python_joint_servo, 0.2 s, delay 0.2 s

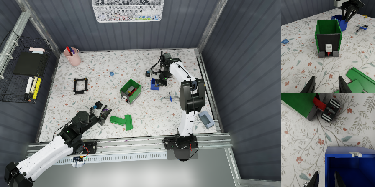R joints 9 111 87 -59 -21 -70, 375 -186 83, 4 37 -93, 99 -17 -2, 26. L joints -43 28 10 -3 0 0, 192 123 135, 68 -64 -35, -69 -72 -1, 36. Camera -146 -48 965, 46 -3 -89, -5 -100 0
right.servo_j([0.165, 1.941, 1.511, -1.031, -0.364, -1.222])
right.gripper.move(0.026)
left.servo_j([-0.747, 0.490, 0.172, -0.046, -0.004, 0.008])
left.gripper.move(0.036)

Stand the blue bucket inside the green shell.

right.servo_j([0.177, 1.946, 1.500, -1.004, -0.359, -1.209])
right.gripper.move(0.027)
left.gripper.move(0.037)
